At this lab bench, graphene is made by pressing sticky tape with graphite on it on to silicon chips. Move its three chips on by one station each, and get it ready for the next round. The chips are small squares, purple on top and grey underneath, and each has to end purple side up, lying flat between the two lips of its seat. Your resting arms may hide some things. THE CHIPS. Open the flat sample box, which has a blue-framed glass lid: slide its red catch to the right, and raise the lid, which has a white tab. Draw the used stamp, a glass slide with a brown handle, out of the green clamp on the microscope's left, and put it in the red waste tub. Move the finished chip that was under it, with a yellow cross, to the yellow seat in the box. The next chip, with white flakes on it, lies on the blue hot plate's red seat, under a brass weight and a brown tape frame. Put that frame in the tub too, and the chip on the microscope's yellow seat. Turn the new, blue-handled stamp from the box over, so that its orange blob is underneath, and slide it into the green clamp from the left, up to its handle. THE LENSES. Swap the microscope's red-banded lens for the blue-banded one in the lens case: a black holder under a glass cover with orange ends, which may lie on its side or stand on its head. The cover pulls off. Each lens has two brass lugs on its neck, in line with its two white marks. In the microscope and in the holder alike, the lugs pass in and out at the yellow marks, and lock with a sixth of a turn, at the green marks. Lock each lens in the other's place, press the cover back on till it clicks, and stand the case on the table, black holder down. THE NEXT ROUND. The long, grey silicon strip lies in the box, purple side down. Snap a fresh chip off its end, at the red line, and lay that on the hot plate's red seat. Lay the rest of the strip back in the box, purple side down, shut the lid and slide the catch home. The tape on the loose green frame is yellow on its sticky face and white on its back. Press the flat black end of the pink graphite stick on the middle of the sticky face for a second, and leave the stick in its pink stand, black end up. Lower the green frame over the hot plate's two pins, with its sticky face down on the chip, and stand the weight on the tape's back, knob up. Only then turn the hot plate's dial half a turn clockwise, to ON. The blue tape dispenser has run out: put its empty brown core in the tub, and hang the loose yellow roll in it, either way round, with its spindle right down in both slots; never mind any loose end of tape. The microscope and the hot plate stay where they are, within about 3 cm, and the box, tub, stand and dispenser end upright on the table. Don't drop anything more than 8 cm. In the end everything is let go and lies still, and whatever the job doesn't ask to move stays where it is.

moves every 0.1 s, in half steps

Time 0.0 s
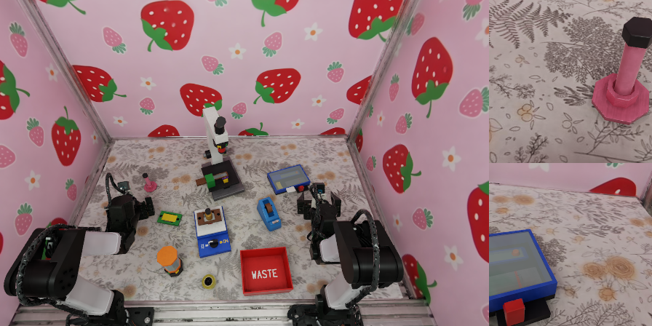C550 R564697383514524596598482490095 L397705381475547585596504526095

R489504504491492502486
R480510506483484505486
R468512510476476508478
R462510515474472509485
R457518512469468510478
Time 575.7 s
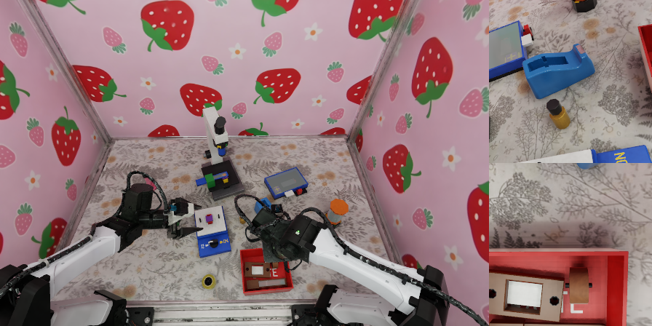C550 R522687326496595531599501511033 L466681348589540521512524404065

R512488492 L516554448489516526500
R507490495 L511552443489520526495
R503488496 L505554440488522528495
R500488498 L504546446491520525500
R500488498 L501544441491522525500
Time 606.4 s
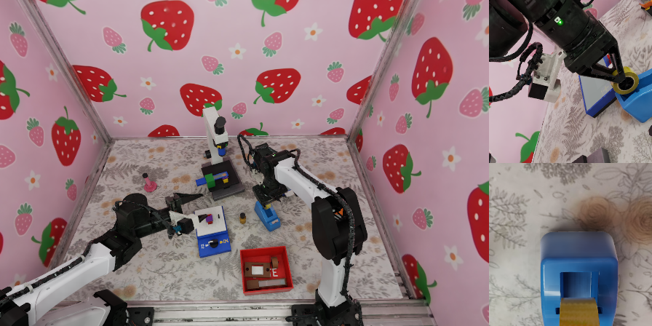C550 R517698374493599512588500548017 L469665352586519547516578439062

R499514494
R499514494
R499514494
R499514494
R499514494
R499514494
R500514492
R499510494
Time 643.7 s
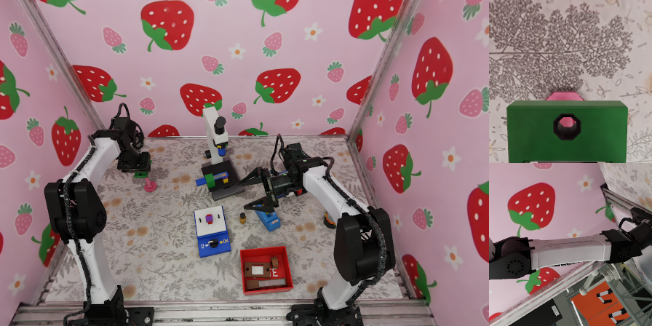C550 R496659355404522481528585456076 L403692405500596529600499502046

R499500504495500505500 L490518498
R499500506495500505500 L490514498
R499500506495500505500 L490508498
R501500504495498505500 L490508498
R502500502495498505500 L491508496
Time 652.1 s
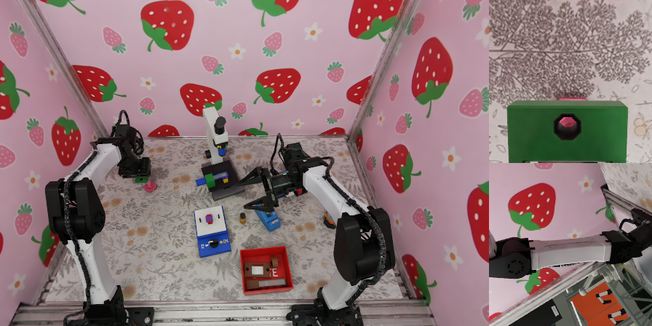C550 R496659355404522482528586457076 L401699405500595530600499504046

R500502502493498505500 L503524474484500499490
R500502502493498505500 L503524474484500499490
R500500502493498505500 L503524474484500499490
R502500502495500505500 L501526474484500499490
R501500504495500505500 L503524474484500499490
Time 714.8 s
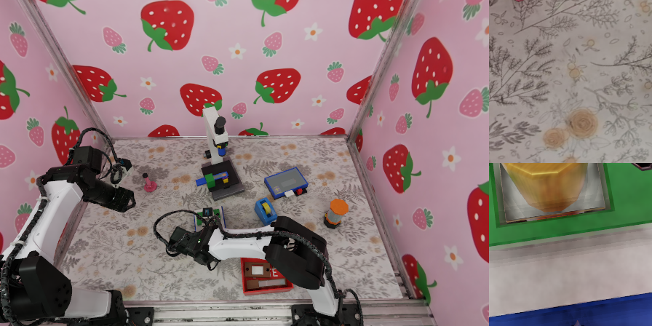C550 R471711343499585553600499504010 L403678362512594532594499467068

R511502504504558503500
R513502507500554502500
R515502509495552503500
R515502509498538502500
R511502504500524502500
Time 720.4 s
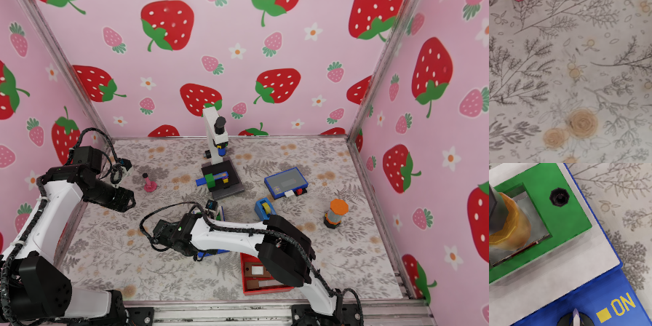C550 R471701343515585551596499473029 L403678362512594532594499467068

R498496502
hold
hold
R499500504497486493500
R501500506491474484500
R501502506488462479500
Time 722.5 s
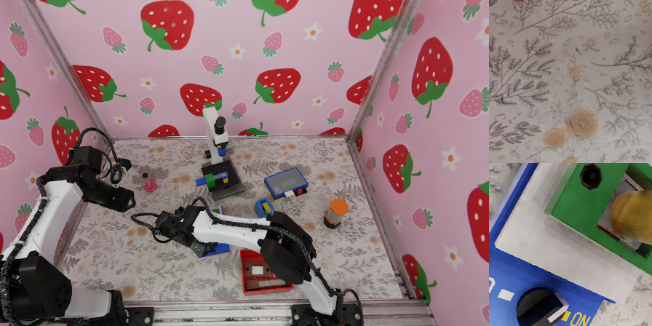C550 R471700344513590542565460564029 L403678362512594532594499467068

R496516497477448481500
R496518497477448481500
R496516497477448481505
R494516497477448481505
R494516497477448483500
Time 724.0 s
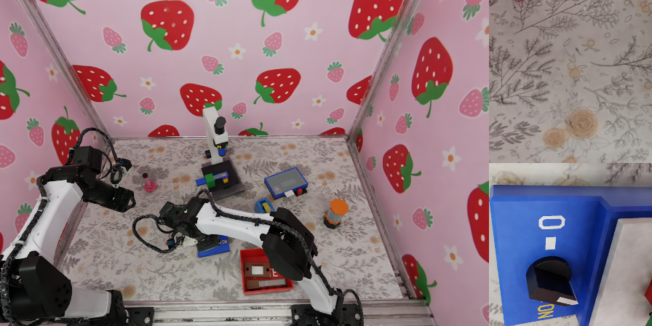C550 R471701344510595530465475590034 L403678362512594532594499467068

R495524495476446487500
R493524495478444488500
R493526493478444488500
R495526493478444488500
R495526493476444489500
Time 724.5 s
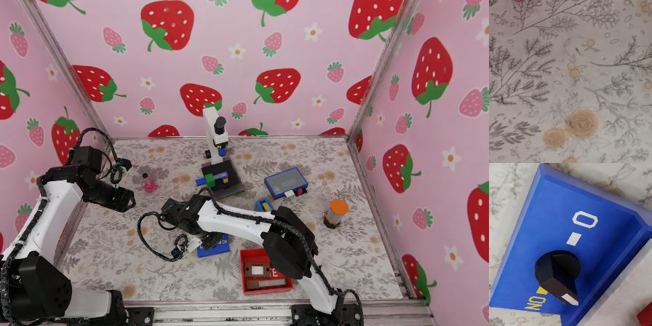C550 R471701344508596527435485574034 L403678362512594532594499467068

R495526495478444490500
R495526493478444490500
R493526493477444492500
R493526493477444492500
R493526493477444492500
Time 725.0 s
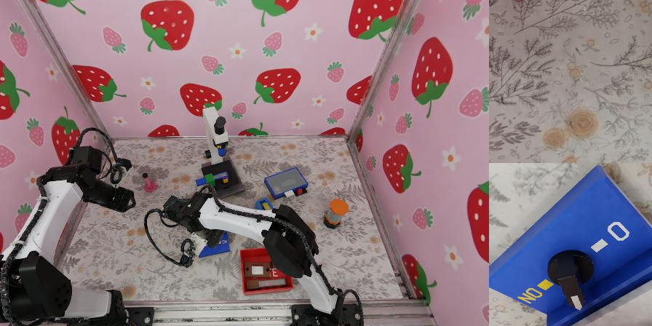C550 R472701344507597523413495549034 L403678362512594532594499467068

R493526493477444492500
R493538493481456494500
R493550493482470497500
R495552493484482497500
R498558491484492497500
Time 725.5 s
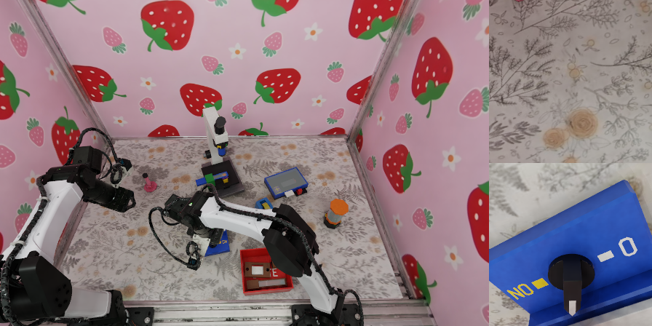C550 R471702344504598522404498528034 L403678362512594532594499467068

R500558492484496497500
R500560492484500497500
R502562490484500497500
R502562490484500497500
R504562491484502497500
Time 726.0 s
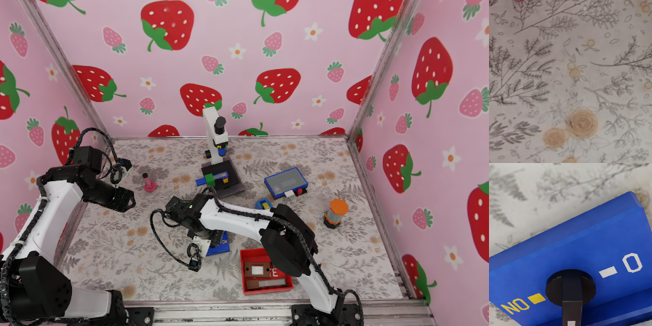C550 R470705344504598521404498527034 L403678362512594532594499467068

R502556492486502497500
R502550492486502499500
R502546492486502499500
R504544491486502497500
R504540491486502497500
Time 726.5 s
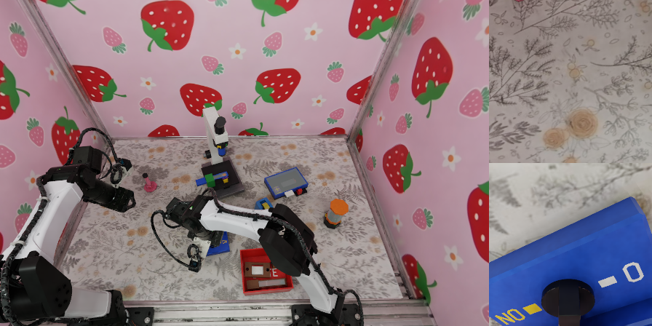C550 R470707344504598521404498527034 L403678362512594532594499467068

R504540491484502497500
R504540491484502497500
R504540491486502497500
R504540491486502497500
R504540491486502497500
R504540491486502497500
R504540491486502497500
R506536491487502495500
R503524493490500498500
R501510494
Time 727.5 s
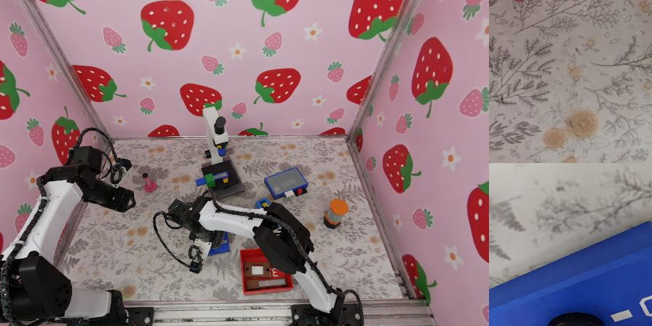C550 R471712343506599516404501528034 L403678362512594532594499467068

R499502496
hold
hold
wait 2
R500498498500500500494
R500498500500500500494
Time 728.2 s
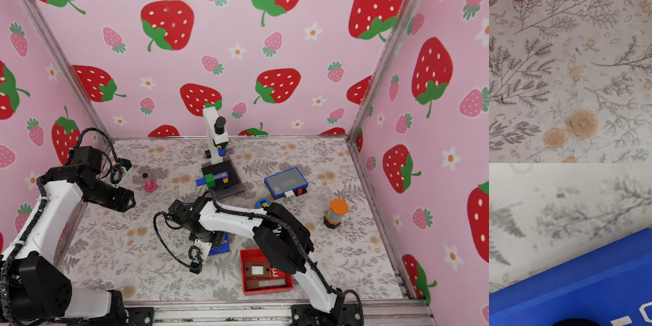C550 R471712343505599515404501527030 L403678362512594532594499467068

R500498500500500500488
R500498500500500500488
R500498500500500500488
R500498500500500500490
R502498500500500500492
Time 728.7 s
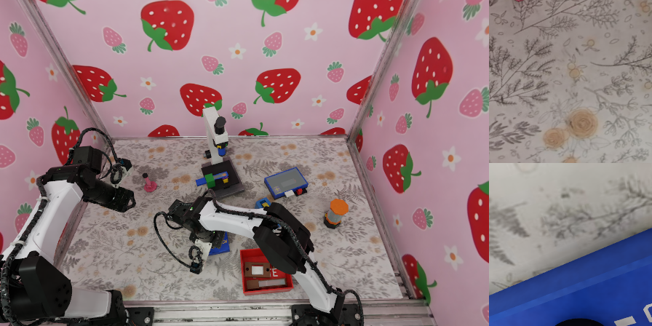C550 R471712343506599515404501527010 L403678362512594532594499467068

R498498500500500500494
R498498500500500500495
R498498502500500500495
R498498500500500500504
hold
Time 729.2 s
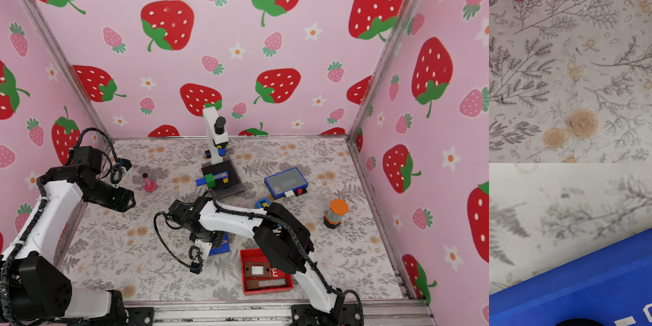C550 R471712343505599515404501527010 L403678362512594532594499467068

R496498497500524500500
R497498495500548500500
R498498498500570500500
R500498500500582500500
R500498500498586502500
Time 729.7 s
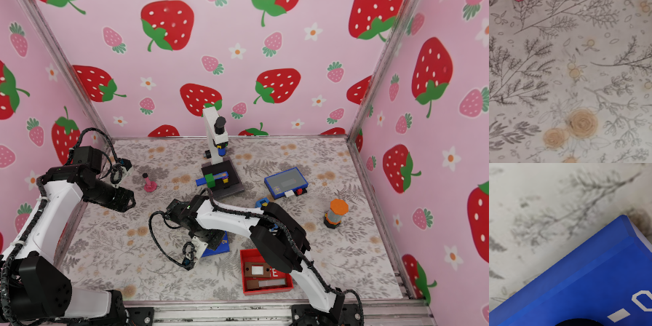C550 R471712343510599512416501555010 L403678362512594532594499467068

R500498500497588504500
R498498500491586513500
R498500500486584520500
R496500499486572522500
R496500499486562522500
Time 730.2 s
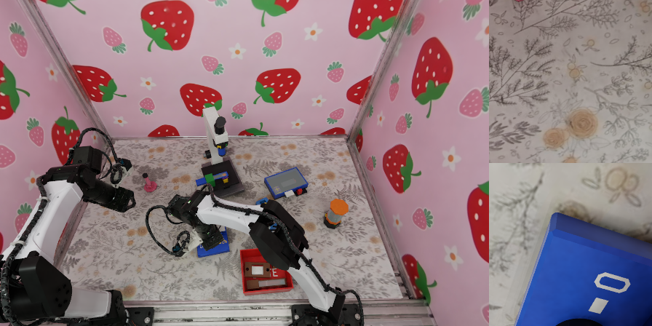C550 R471712343507600504449500586010 L403678362512594532594499467068

R496500499490554520500
R496500499492552519500
R496500501493550517500
R498500502495550515500
R498500502496536511500
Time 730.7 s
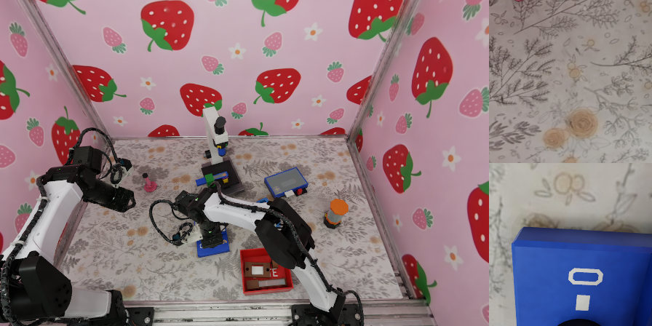C550 R471712342498600499474500597010 L403678362512594532594499467068

R498500502498524508500
R498500502499516504500
R498500502499512504500
R498500502499508504500
R498500502499508504500
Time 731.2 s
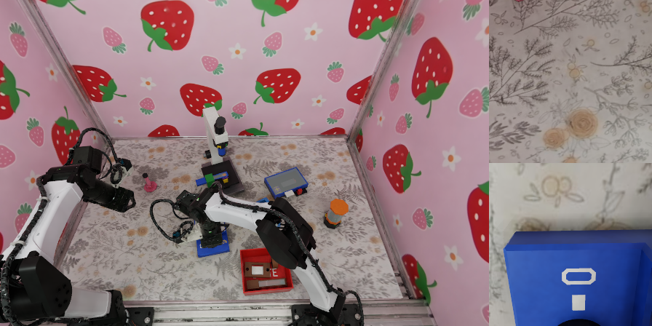C550 R471712342497600499480500598010 L403678362512594532594499467068

R498500502499508504500
R498500502499508504500
R498500502499508504520
R500500502499508504520
R498498502499506504513
R494492501
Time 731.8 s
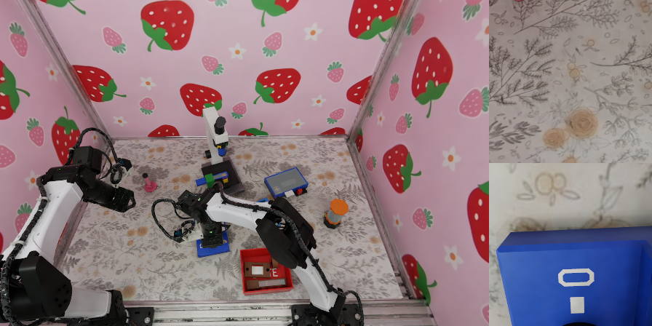C550 R471713343496600498483501599029 L403678362512594532594499467068

R494492501
R496490501
R495464495
R494436491502496502500
R494408489
R492388488
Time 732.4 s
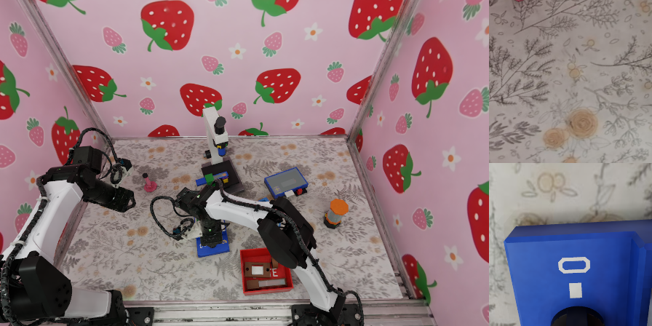C550 R471710343497600497484502599029 L403678362512594532594499467068

R508386491503502505500
R526394491504508503500
R552414494503522505500
R567428499505534507500
R584442508506546509506
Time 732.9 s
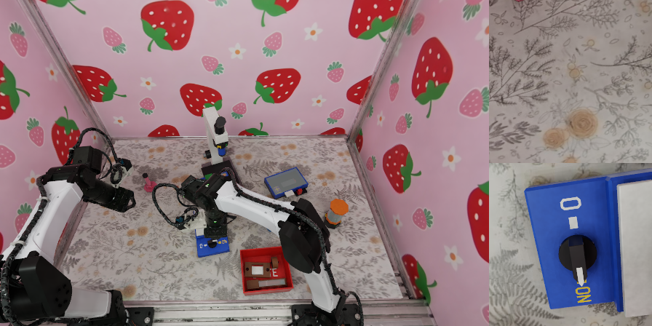C550 R478694342493600500496500600031 L403678362512594532594499467068

R585452512508550512506
R577456515510550514506
R572458518511550516500
R570456519513550517500
R571456522513552517500
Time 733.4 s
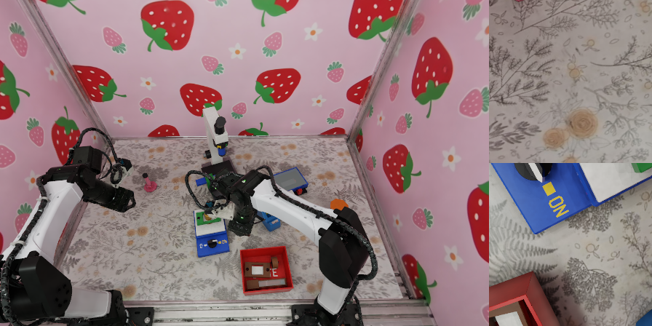C550 R497688344489599505529498596038 L403678362512594532594499467068

R571458522513552515506
R573460522513552515506
R574460520514550513505
R575460523514550513500
R575460523514550513500
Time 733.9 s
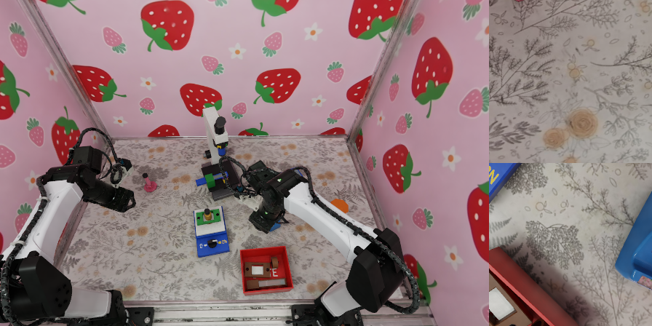C550 R513683347484598515561498579045 L403678362512594532594499467068

R577462521514550513500
R574464518512546510500
R564468516510540510500
R550472514509532508500
R529482506507520505500
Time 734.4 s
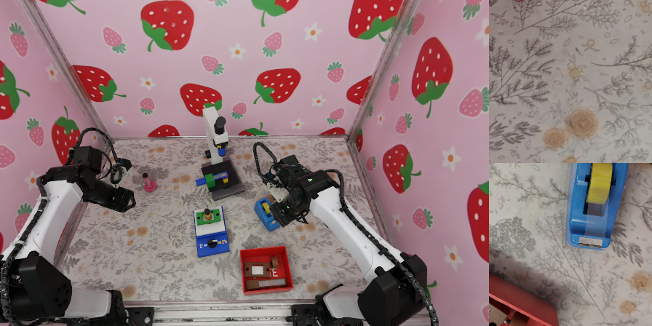C550 R527678350484596524581499558045 L403678362512594532594499467068

R524482503506516503500
R522482502506514503500
R526480505506514503500
R522480502506512503500
R518482501506510503500
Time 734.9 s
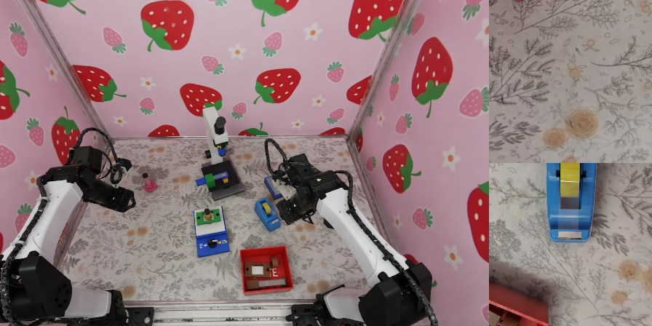C550 R532677351485595526587500550045 L403678362512594532594499467068

R516482501506510503500
R518484501506510503500
R518484501506510503500
R512486500506506501500
R506486499
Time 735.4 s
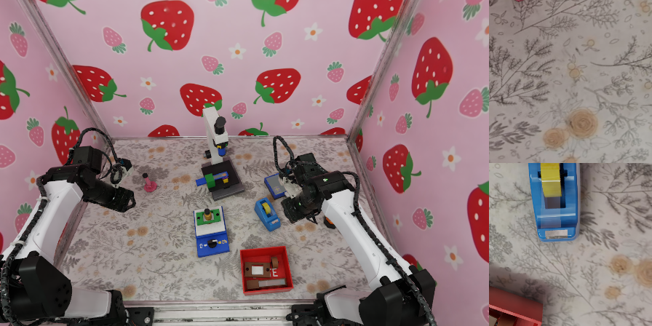C550 R535676352485595528590501544045 L403678362512594532594499467068

R502488498
R500488500
R500488500
R502488500
R500488500
R500488500
R500488500
R500488500
R500488500
R500490500
R502490500
R502494502
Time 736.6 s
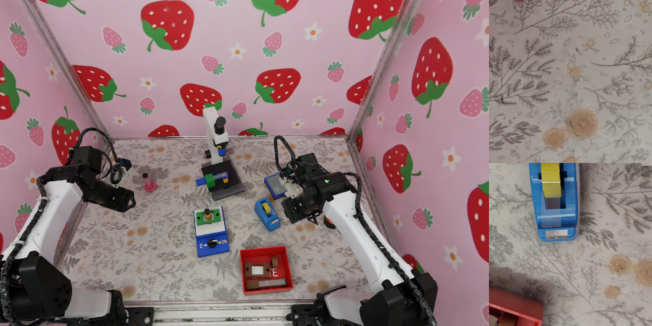C550 R535675351485594529590501544045 L403678362512594532594499467068

R502496502
R500496502
R502496502
R502496502
R502496502
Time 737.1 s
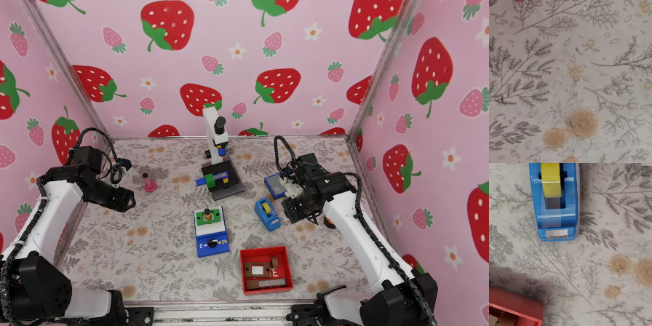C550 R535675351485594529590501544045 L403678362512594532594499467068

R500496502
R500496502
R502496502
R502496502
R502496502
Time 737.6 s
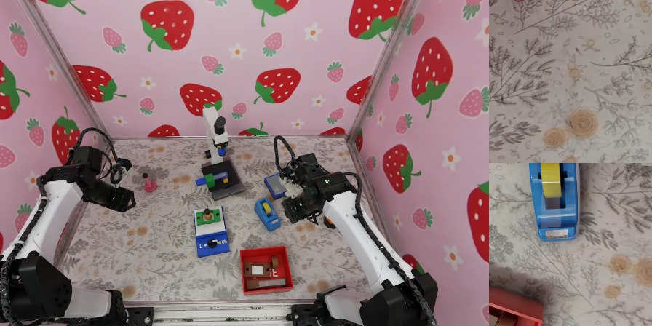C550 R535675351485594529590501544045 L403678362512594532594499467068

R502496502
R502496502
R500496502
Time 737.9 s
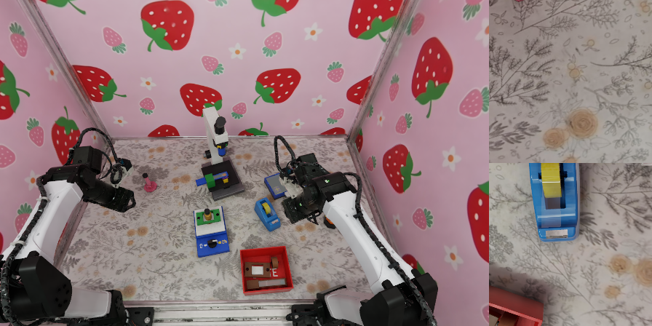C550 R535675351485594529590501544045 L403678362512594532594499467068

R500496502
R500496502
R502496502
R502496502
R502496502
R502496502
R502496502
R500496502
R500496502
R500496502
R502496502
done
